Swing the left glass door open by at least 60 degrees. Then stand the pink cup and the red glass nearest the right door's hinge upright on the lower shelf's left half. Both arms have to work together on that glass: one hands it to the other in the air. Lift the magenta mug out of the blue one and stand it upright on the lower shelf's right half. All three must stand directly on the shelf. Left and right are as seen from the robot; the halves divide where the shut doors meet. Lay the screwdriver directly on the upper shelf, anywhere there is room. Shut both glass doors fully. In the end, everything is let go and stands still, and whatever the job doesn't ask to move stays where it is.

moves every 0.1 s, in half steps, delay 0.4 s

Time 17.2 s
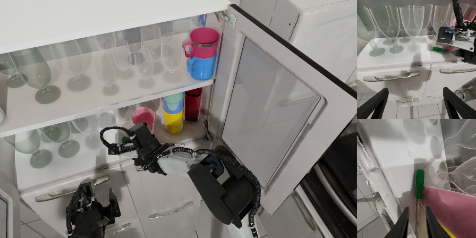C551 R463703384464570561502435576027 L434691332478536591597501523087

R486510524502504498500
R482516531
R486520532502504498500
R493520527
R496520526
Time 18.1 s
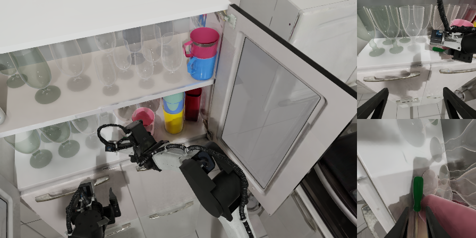C551 R459707389464570561503435576027 L434691333478536591597501523087

R500510512
R502512511
R503516509
R503518509
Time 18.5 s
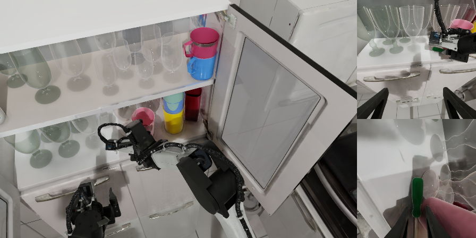C551 R458709391464570562504435576027 L434691333478536591597501523087

R501512504
R499506504
R502506500
R502506500
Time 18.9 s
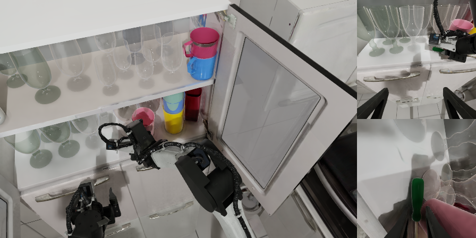C551 R458711393464570562504435576027 L434691333478536591597501523087

R502506500
R502506500
R502506500
R502506500
R502506498
R502506498
R502506498
R503506496
R503506496
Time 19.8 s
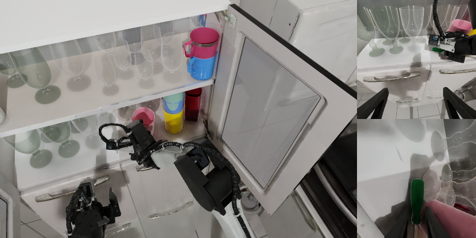C551 R458712394464569563504434575027 L435691333478536591597501523087

R504508501500500498494
R503510505500500498494
R505510505500500498490
R507510507498502498494
R507508505
R508508503
R510506502498502498494
R510508500498502498494
